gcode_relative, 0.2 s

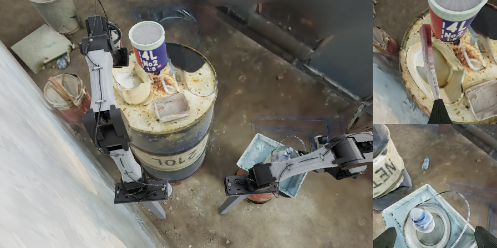R 164 -554 790, 80 18 -58, 21 -98 -1, 91. L 443 266 1149, 56 -4 -83, -8 -100 0, 1. Camera -198 48 1816, 46 -3 -89, -6 -100 -1

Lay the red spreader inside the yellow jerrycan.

T1 G91 G1 X0.0 Y0.0 Z0.0 A0.0 B0.0 C0.0 S92.2
T2 G91 G1 X7.3 Y-3.2 Z-27.6 A0.4 B5.0 C-0.1 S0.0
